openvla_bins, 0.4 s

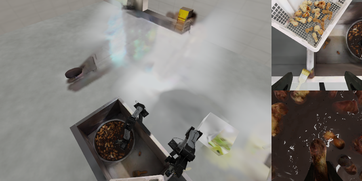R -163 673 1601, -34 50 79, 7 -83 56, 21. L 256 603 966, -39 76 53, -63 -63 45, 92. Camera 1447, 0 -60 -80

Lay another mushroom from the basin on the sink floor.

128 128 129 130 129 127 50 128 128 128 128 128 128 255
